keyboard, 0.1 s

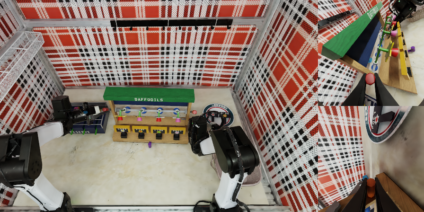R 178 804 571, 4 44 90, -3 90 -44, 17. L -263 682 545, 86 21 46, 26 60 -76, 19. Camera 877, -1 77 64, 100 1 0

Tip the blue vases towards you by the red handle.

R> a1 r1 w1 z19 L> x19
